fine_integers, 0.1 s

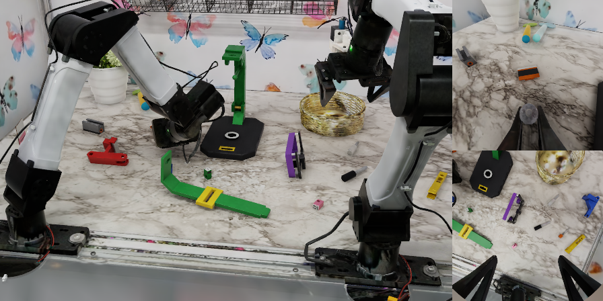R 247 -252 213, 37 14 -92, 35 -94 -1, 93. L 410 148 27, 75 43 -51, 49 -87 -3, 19. Camera -722 -154 617, 87 12 -48, 14 -99 0
24666,-25159,21348,-29545,-5343,-6087,9280,41049,14765,2665,-24402,-6131,-13807,1853

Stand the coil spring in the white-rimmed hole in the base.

24664,-25150,21348,-29546,-5345,-6086,9280,41161,14805,5859,-24360,-6260,-13988,939
